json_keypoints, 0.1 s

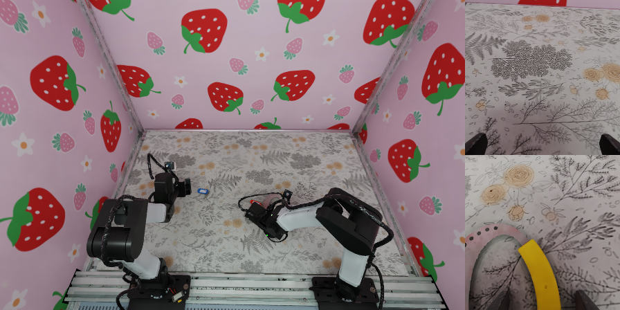R 273 -132 13, 66 -35 -67, -47 -88 0, 53. L 386 301 69, 86 2 -52, 4 -100 2, 90. Camera -146 47 880, 64 2 -77, 2 -100 -1
{"right": {"points": [194.4, -90.8, 93.8, 290.3, -100.2, 13.4, 255.8, -164.7, 13.2]}, "left": {"points": [282.9, 298.7, 130.3, 387.7, 246.4, 69.4, 383.8, 356.3, 67.6]}}

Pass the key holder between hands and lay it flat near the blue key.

{"right": {"points": [194.4, -90.8, 93.8, 289.0, -102.5, 13.4, 257.0, -162.4, 13.2]}, "left": {"points": [282.9, 298.8, 130.4, 387.8, 246.4, 69.6, 383.9, 356.4, 67.8]}}
